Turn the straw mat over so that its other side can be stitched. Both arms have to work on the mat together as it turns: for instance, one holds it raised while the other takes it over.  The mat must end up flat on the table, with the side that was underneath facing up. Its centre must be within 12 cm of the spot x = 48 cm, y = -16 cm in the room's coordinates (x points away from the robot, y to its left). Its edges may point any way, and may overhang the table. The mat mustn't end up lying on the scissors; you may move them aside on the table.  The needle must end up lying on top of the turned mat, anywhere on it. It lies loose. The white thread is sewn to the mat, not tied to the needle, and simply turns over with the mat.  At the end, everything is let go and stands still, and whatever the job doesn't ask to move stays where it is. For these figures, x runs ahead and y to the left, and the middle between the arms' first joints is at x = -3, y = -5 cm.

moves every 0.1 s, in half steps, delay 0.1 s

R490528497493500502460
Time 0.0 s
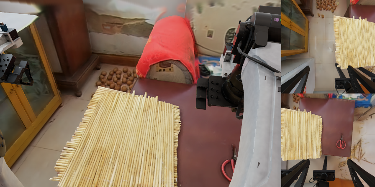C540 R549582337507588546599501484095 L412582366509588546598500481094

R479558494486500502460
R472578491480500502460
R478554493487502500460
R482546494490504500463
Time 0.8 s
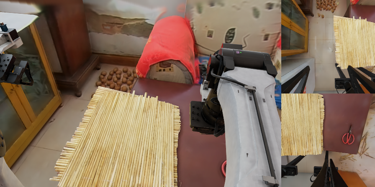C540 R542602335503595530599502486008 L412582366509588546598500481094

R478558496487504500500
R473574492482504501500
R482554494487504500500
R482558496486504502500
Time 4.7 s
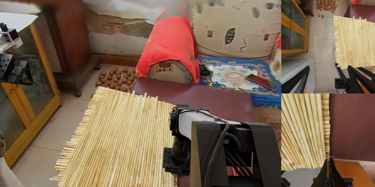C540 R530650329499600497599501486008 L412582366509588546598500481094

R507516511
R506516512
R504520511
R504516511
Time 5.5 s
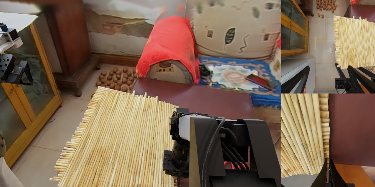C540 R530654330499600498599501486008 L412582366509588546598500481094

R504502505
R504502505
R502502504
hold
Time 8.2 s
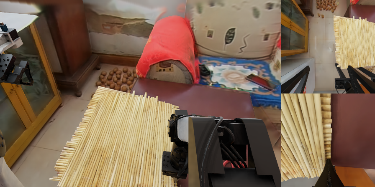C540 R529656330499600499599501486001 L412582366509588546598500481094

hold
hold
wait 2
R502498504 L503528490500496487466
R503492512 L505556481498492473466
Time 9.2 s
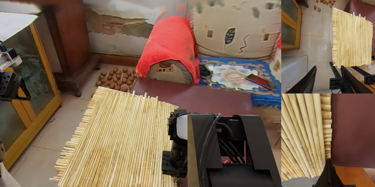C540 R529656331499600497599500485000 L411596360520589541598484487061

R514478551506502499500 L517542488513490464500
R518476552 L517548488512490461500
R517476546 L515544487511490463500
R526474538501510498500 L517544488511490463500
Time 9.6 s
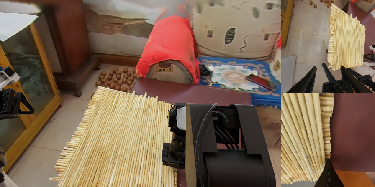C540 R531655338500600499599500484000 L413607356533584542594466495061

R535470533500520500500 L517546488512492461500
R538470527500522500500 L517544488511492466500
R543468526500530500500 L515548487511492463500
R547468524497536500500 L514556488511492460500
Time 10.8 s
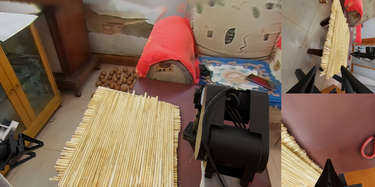C540 R550650353500600499582500443000 L416638347563559551564424510061

R564486529499542502500 L513528510510484457500
R552484528500534500500 L512520507508486463500
R559486528500540500500 L515528507506486459500
R563486526499544502500 L513528510509484456500
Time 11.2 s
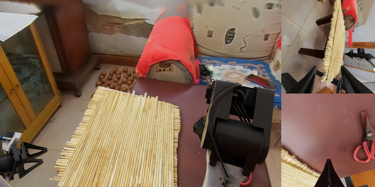C540 R560651358500600500569500428001 L418646346570547554547413514061

R552486525499534502500 L511520509507484462500
R560488524499540502500 L508524509506482459500
R561488522497544500500 L506524512508480458500
R548486522499534502500 L504518511505484464500
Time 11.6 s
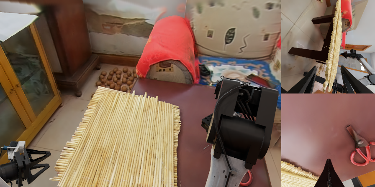C540 R569651364500600500552500415001 L421654347574532559529406516061

R557488521499540502500 L502502507504488475500
R562486521496544502500 L495478509507490488500
R551486519497536500500 L494474508505492491500
R549492515496534502500 L495476506501492488500
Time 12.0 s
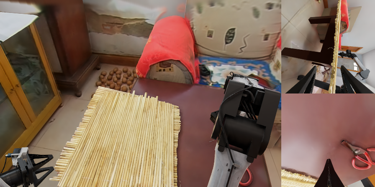C540 R579652370500600501535501406000 L422658347575525561520403515061

R542496508495530504500 L496476505500492487500
R540494511496524502500 L498480503500494490500
R535502504496518502500 L500484500499496492500
R526504500496512502500 L501490498498498493500
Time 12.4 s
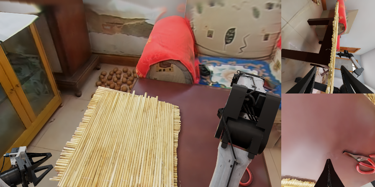C540 R586653374500600501522501402000 L421656348574522564517402514060

R523506503496508502500 L501496498
R520506500
R517504498
R514502495
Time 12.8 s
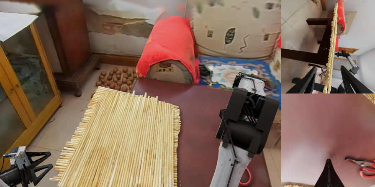C540 R588656375500600500518500402000 L421655348574520564514402515060

R512498497
R512498497
R512500497
R512504497
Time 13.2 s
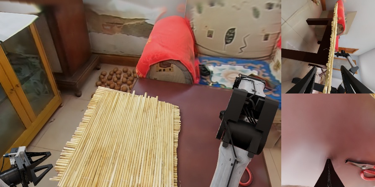C540 R588658375499600499518499402000 L421655348574520564514402515060

R512504497
R512504497
R512504497
R512504497
R511504496
R510504497
R508504496
R507502498
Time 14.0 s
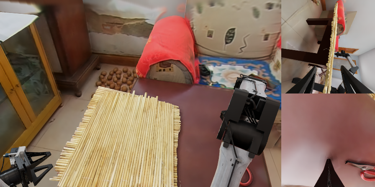C540 R589658375499600500517500401000 L421655348574520564514402515060

R505502496
R502502497
R502502497
R502502497
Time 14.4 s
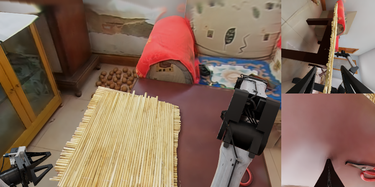C540 R589658375499600500517500401000 L421655348574521564514402515060

R501502496498498499522 L517504498
R502502497498498499522 L535506497
R501502498500498500515 L549506495
R494504505 L551504499
R491486505 L544500509505498506500
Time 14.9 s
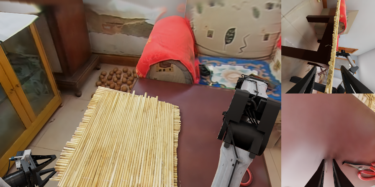C540 R590658374500600498517498401021 L427657346575521563512402518060

R486470505 L539498512508496506500
R476456502 L522496514508496506500
R469448504 L503494515508494503500
R466442501 L493492515508494503500
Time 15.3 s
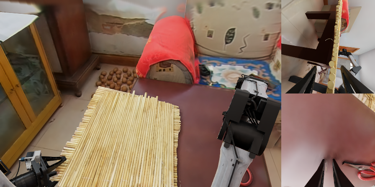C540 R590658374500600498517498401021 L434658345576522562514403518060

R461438498 L493488512508494503500
R458434498 L495486509506496502500
R462430501 L497486508507496501500
R466428501508502499500 L497488508506498499500
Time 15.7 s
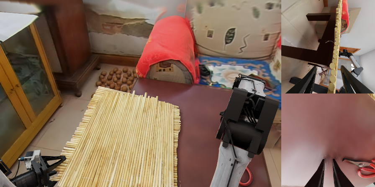C540 R587657373499600496518496402021 L433658346574523563515403517060

R469428501508502499500 L499492504
R469430501508502499500 L502496501
R472432506508502499500
R474436505508502499500 L503498500502500501460
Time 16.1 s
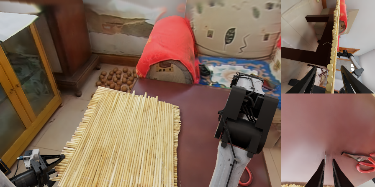C540 R585655372499600496517496402021 L433657347573521564514402516060

R479440504508502499500 L503498500502500501460
R480442502507500501500 L501498498500500500460
R484442505508500499500 L500500500500500500479
R484442505508500499500 L501508496493502499486
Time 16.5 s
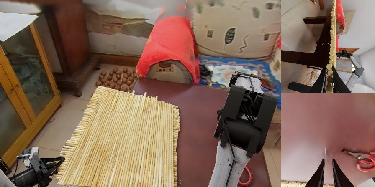C540 R584655372499600496517496402021 L433655348572517567514401509013

R484442505508500499500 L502522484482506501489
R485446503507500501500 L501522486483506502489
R489462501 L503522487484506501489
R493484499 L503522487484506501490
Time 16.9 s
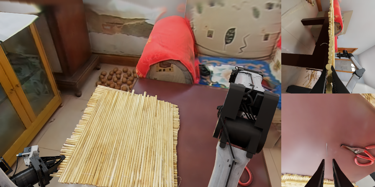C540 R583649373500600498517498402021 L433654349572516568514401508011

R496498502 L503520487484506501490
R499502504 L503520487484506501490
R501502506 L503520487484506501490
R504500505 L503520487486506502490
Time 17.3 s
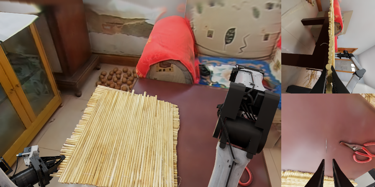C540 R582647372499600499517499401021 L433654349572516568514401508011

R502502504 L503520487484506501490
R503504502 L503520487486506502490
R502506501 L503520487486506502490
R502506501 L503520487484506501490
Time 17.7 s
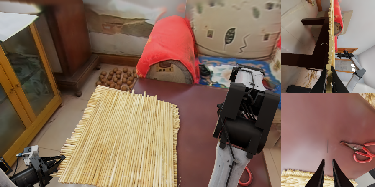C540 R582647373499600500517500401021 L433654349572516568514401508011

R502506501 L503520487484506501490
R501506498 L503520487486506502490
R501506498 L503520487486506502490
R501506498 L503520487486506502490
R500506500 L503520487486506502490
R500506500 L503520487486506502490
R500506500 L503520487486506502490
R501506498 L503520487486506502490
R501506498 L503520487484506501490
R500506500 L503520487486506502490
R500504500 L503520487486506502490
L503520487486506502490
L503520487484506501490
L503520487486506502490
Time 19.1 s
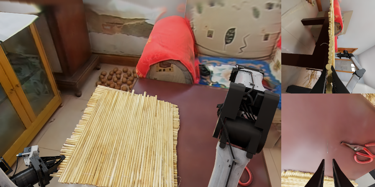C540 R582647373499600499517500401021 L433654349572516568514401508011

L503520487486506502490
L503492487486506502490
L503464487486506502490
R485472483508492486539 L504432485486508499490
R469444465516482477539 L507410485488508499490
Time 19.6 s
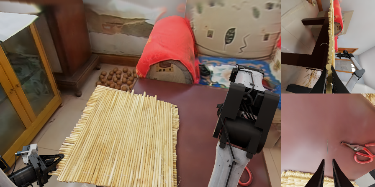C540 R582647373499600499517500401021 L432652349572517567514401509011

R456414453524474466519 L513394487494508501490
R462378473539468457500 L516382492501510506491
R475386486542470456500 L530382501508510509491
R482414484533474460500 L538386509511508511491
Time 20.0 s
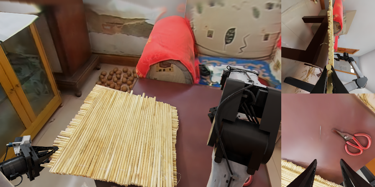C540 R572638363510599507529504404059 L432637347573524564516403518010

R483442479527476465500 L545392514513508513491
R480456474523478467500 L549396518515508514491
R476456472523478467500 L550400521515508517491
R475450473525480468500 L549402525516508518492
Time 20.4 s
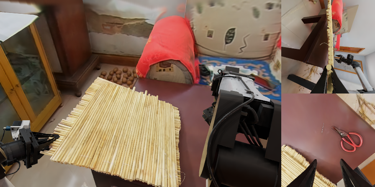C540 R567631357521596519541509409059 L437622348572531562526405517009

R487458485522484474500 L534422524519508515492
R486464482522484474500 L533422526519510518492
R481470475521484473500 L536418528521510519492
R468472463522482472500 L545402530526514528492
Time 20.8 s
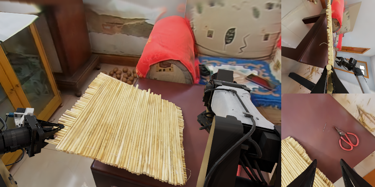C540 R562627351529591530550512414059 L442613349570538561533408519009

R477468477521486476500 L537414524529514525492
R482466478522486474500 L536416525526514525492
R481470475522486472500 L540414526526516525492
R471474462522482472500 L548400530530518533492
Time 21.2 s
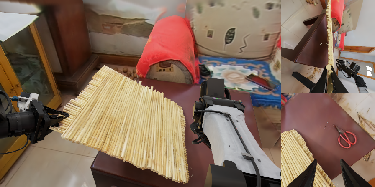C540 R556625345534586539559513420059 L448603352567544560542411518009

R481472472521488476500 L541414522531518532492
R483470477521488476500 L542416520531518532492
R478474473521488473500 L546416523528518532492
R469476461522484472500 L553402526532520537492
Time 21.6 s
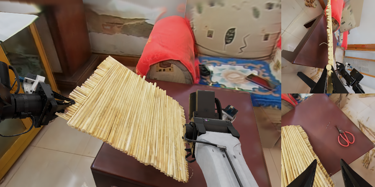C540 R551623340538579548566513426059 L452594354564549559552416514009

R481476470520490478500 L543420523529518531492
R483474469520492478500 L540426523528516532492
R479480466518492476500 L546424526527518534492
R469484455519488472500 L554410529531518542492
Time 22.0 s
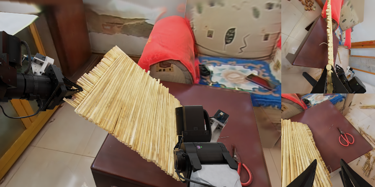C540 R544620334540570559575512435059 L460582357559556558564424508009

R484484465516496479500 L539430525529516535492
R485486471517498478500 L538434527529516535492
R478488473518498476500 L542432528528516539492
R464490472520492475500 L547424531530516543492
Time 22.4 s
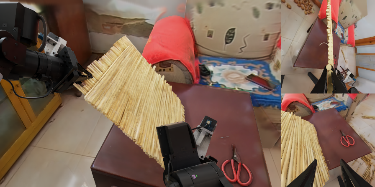C540 R537618329540561569583508445059 L468573360555562557574433502009

R460486479525494474500 L550424534532516550492
R461484488529498472500 L550428536531514552492
R469488494528502474500 L540438536530512549492
R463488502532500475500 L539446541531510552492
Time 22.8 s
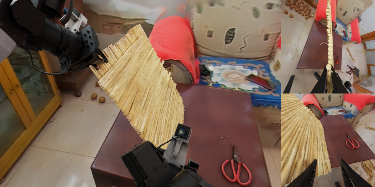C540 R525617326536550579591500458059 L479563362548567556584447492009

R451486508533496477500 L539450541529510553492
R455486508532494482500 L535458537528510549492
R448484515533490483500 L514474528525506537492
R442480519536486483500 L496488515518506526492
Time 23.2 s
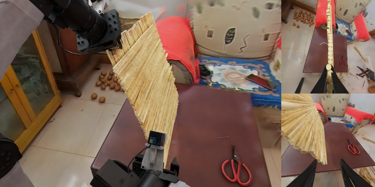C540 R516618327537537585593488465059 L487556367537570560592463486009

R452476516533488487500 L491490508516508522492
R454476520532488485500 L489490507517508521492
R457474522532488485500 L493492509515510519492
R456478521529488482500 L495492509515510519491
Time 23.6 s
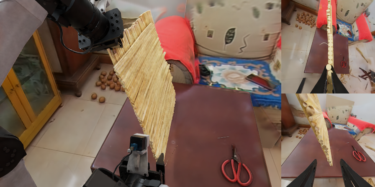C540 R508619330531524592595483472059 L487555367535571561593466487009

R465474516524492488500 L495492509515510519491
R468466515522494494500 L494492508512508517492
R473466512521494496500 L494494508510508513491
R477474510519494495500 L498494506508506509491
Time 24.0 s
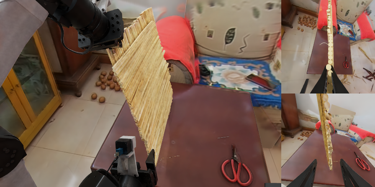C540 R502619332526514595594476478059 L486555368532570564595471484009

R480474510517494498500 L505494504505508504491
R483470509517496501500 L506496502504508501491
R484468508516496505500 L506496502503506500491
R485474506515496504500 L506496502
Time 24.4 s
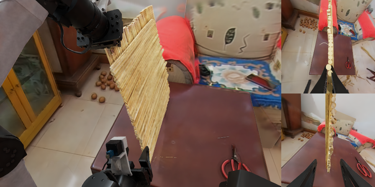C540 R498619334523509597593470480059 L486555368531570564595475482009

R489474504514496505500 L506496502
R496476502511496509500 L504498501
R500478500510496510500 L504498501
R502482497507498511500 L504498501
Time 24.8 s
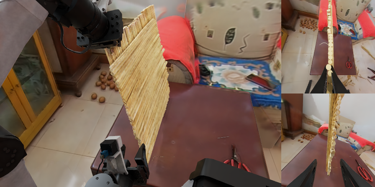C540 R496617335522504597593468481059 L486555368531570565595476481009

R502488497505498509500 L504498501
R504492498505498506500 L506498499
R504492498505498506500 L507498501
R502494497504498505500 L507498501
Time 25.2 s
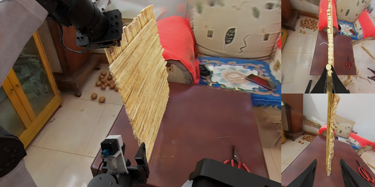C540 R496616335521503598593470480059 L486555369531570565595476481009

R501496498 L506498499
R500498500 L506498499
L506498499
L507498498
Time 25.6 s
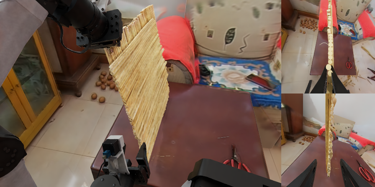C540 R496616335521502598594472480059 L486555369531570565595476481009

L507498498
L507498498
L505498496
L504498498
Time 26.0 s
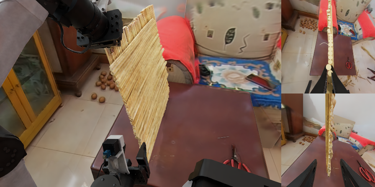C540 R496615335521502598594473480059 L486555369531570565595475481009

L502498497
L502498497
L502498497
hold
hold
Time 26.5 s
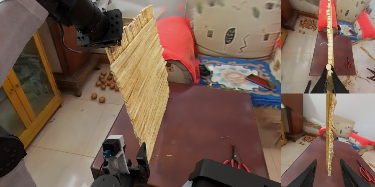C540 R496615335521502598594473480059 L486555369531569565595475481009

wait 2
R507500521
R512500540
R510500536
R503498538
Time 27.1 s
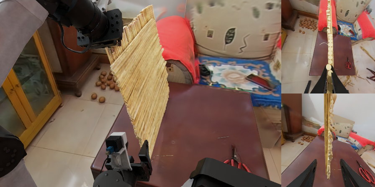C540 R499616338523503597593471479059 L486555369532569565595475481009

R498494539502494504500
R500492543
R493490532504496505500
R488488529504494505500
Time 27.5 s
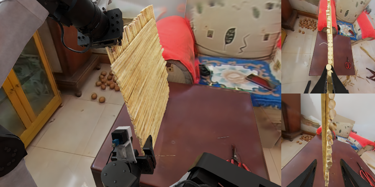C540 R501617342523504597593470479059 L486554369532569565595474481009

R490488525504496505500
R495488526504498505500
R495488526505498504500
R495488526505498504500
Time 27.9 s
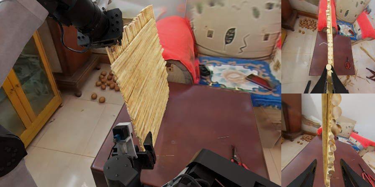C540 R501617346521504598594470481059 L486554369532569565595474481009

R495488526505498504500
R494484524505498506500
R494484518505498506500
R492486514505500506500
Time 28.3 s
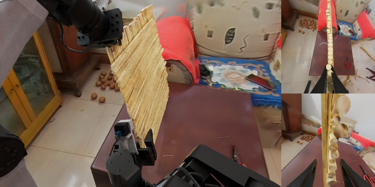C540 R501617349521504598594470481059 L486554369532569565595474481009

R493488509505500504500
R493488509505500504500
R495488509505500504460
R494488508504500505460
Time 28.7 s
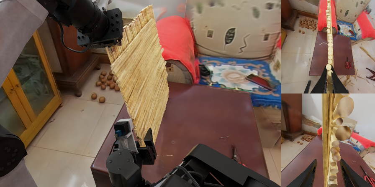C540 R501617349521504598594470482059 L486554369532569565595474481009

R497490508504502505460
R496492505503500502479
R498496503502500501484
R499496502500500500484
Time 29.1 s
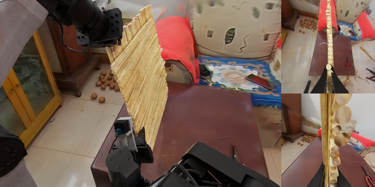C540 R501616350521503598594473481016 L486554369532569565595474481009

R499496502500500500484
R499496502
hold
hold
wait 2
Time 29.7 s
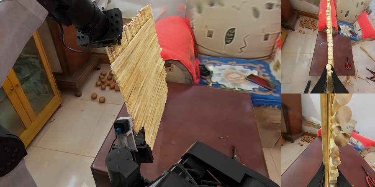C540 R500616350521504598594473481016 L486554369531569565595474482009

hold
hold
hold
L501502498499502502540
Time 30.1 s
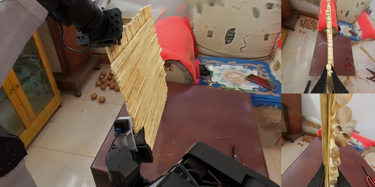C540 R500616350521504598594473481016 L486554369531569565595474482009

L501502498499502502540
L501502498500500500529
R504496498505502506490 L503506500
R504496498505502509490 L500506500
